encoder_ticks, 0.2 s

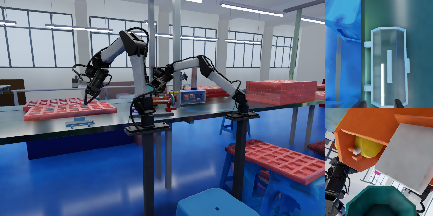R joints 38 143 133 -54 -62 90, 345 143 165, -38 83 -41, -71 -55 -44, 56. L joints 31 97 72 -55 -31 -54, 244 557 122, -14 52 -84, 99 1 -16, 25. Camera -882 649 288, 89 -42 -18, -43 -90 0
2477,3677,3560,1438,1338,3071,56,2399,3153,2863,1424,1695,1429,25

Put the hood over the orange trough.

2509,3631,3562,1379,1509,2999,50,2430,3184,2802,1568,1730,1471,24
